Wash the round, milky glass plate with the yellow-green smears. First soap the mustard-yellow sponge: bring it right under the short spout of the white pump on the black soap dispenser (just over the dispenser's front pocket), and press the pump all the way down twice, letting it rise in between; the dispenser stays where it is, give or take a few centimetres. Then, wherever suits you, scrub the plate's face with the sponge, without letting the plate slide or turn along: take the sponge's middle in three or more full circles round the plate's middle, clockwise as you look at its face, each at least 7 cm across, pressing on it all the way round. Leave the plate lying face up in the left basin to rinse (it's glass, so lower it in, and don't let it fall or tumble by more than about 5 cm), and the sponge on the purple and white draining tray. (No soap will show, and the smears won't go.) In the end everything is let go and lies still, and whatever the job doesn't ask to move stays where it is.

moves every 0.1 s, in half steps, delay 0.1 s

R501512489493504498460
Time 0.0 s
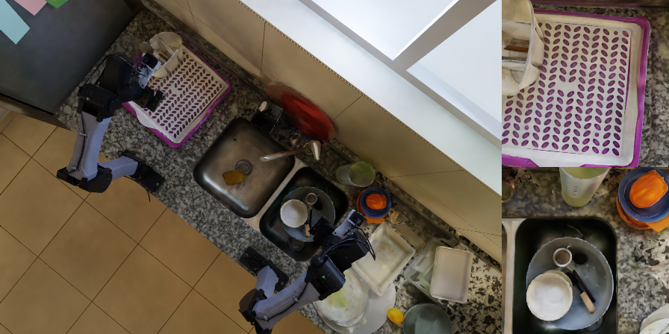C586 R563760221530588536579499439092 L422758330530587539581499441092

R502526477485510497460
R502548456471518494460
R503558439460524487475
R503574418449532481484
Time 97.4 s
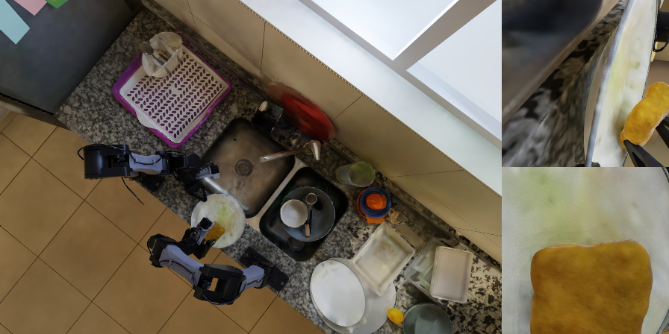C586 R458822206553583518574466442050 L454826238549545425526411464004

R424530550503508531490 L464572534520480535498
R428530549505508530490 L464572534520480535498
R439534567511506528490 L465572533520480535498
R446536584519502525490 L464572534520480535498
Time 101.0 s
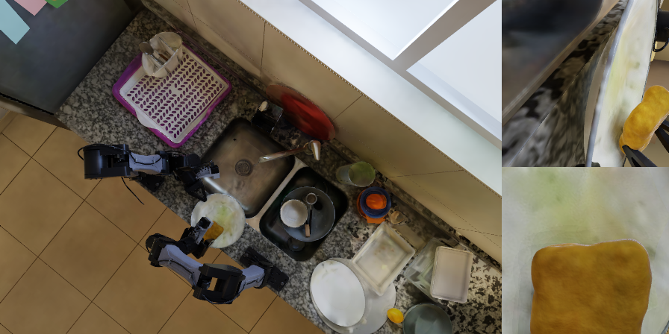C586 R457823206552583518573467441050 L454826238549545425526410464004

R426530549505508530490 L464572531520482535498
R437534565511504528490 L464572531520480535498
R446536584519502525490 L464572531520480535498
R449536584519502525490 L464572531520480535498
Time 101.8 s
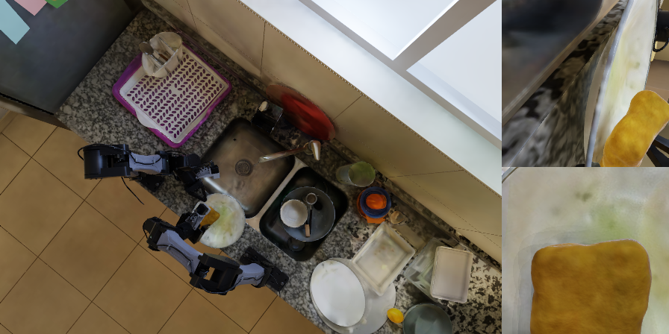C586 R455825222550583524572476435050 L454826238549545425526410464004

R534540576523498499490 L464572531520480535498
R529536564520500501490 L464572531520480535498
R542530548517502498490 L464572531520480535498
R559524534516502494490 L464572531519482534498
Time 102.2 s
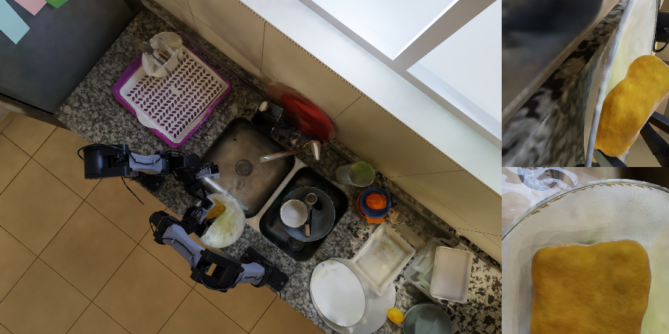C586 R460826227554579529572475435050 L454826238549545425526411464004

R570520511508504488490 L464572531519482534498
R577516488498504483490 L464572531519482534498
R576516466487506482490 L464572531519482534498
R578514446480508483490 L464572531519482534498
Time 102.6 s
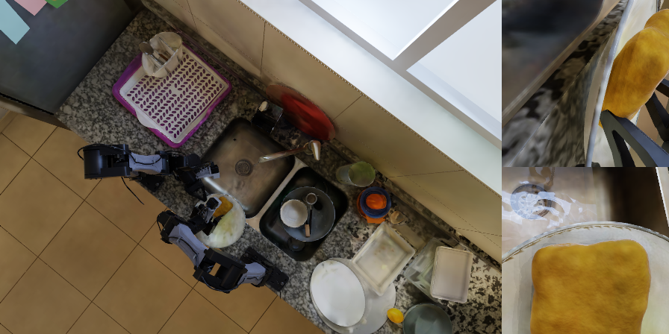C586 R468825229559573535571474435050 L454826239549545425526411464004

R576516426470510487490 L464572531519482534498
R577516409461512489490 L464572531519482534498
R563518390456512495490 L464572531519482534498
R546522376454514502490 L464572531519482534498
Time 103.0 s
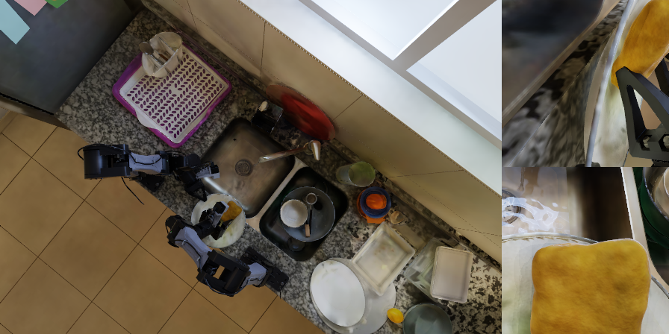C586 R477825224565569533569466436050 L454826239549545425526411464004

R526524387458512507490 L464572531519482534498
R497526386461514513490 L464572531519482534498
R475528386462516517490 L464572531519482534498
R469528392465518520490 L464572531519482534498
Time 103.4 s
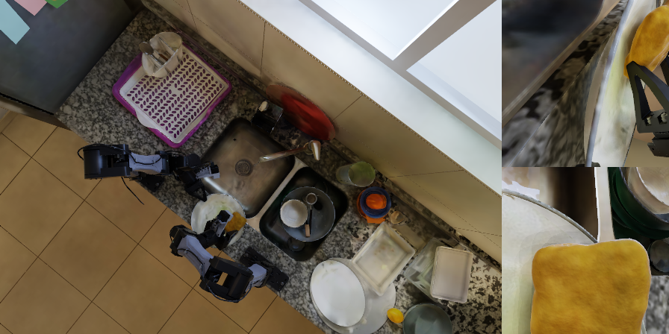C586 R480825213566570527569458441050 L454826239549545425526411464004

R446526398464520526490 L464572531519482534498
R427526407462524533490 L464572531519482534498
R420526414464524534490 L464572531519482534498
R412528436469522535490 L464572531519482534498
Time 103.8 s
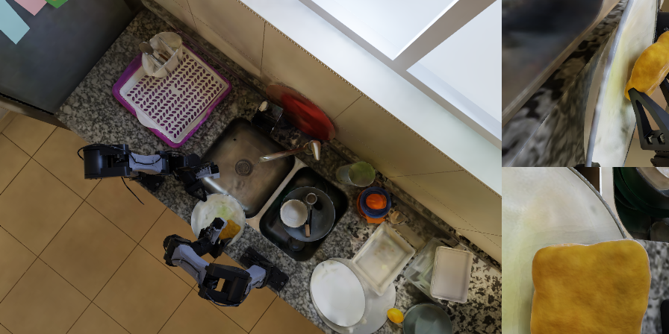C586 R472824205560576523572460443050 L454826239549545425526411464004

R409526457472520532490 L464572531519482534498
R414528468477516531490 L464572531519482534498
R414526487483514533490 L464572531519482534498
R416526501489512533490 L464572531519482534498
